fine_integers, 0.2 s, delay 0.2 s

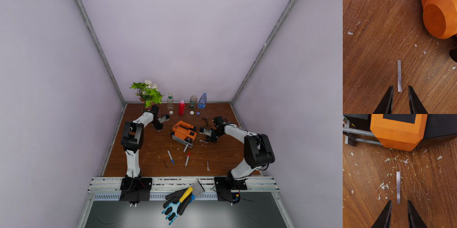R 305 -210 53, 12 33 -94, 94 -34 0, 24. L 419 170 54, 17 -30 -94, -86 -51 1, 23. Camera -116 87 895, 63 -1 -78, -1 -100 1
30530,-20950,5322,-23759,-16735,-4239,2411,41861,16978,5439,25448,-14481,4491,2280

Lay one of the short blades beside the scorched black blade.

30637,-20398,2239,-22942,-16306,-5722,2418,41948,17482,2308,25544,-14581,4663,2388
